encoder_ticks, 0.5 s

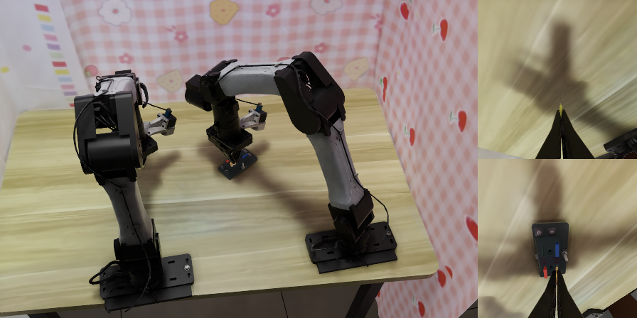R joints 40 118 88 -69 -1 98, 264 -6 40, -13 -9 -99, -84 -52 16, 3. L joints -1 95 63 -58 0 56, 281 223 57, -1 0 -100, -85 -53 1, 3. Camera -480 116 980, 61 -11 -78, -18 -98 0
2502,3386,3045,1263,2039,3158,3,2032,3131,2765,1383,2050,2687,3

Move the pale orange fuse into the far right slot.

2502,3395,3033,1271,2042,3159,0,2032,3131,2765,1383,2050,2687,0
